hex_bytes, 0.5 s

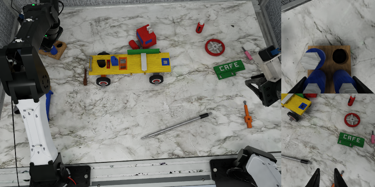R 323 578 274, -36 75 56, 85 0 53, 23. L -396 737 535, -46 87 18, 36 0 93, 68. Camera 790, -1 93 38, 100 1 0

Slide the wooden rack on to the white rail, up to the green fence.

800800800800800800BE780D7FD7E7800800800B4E
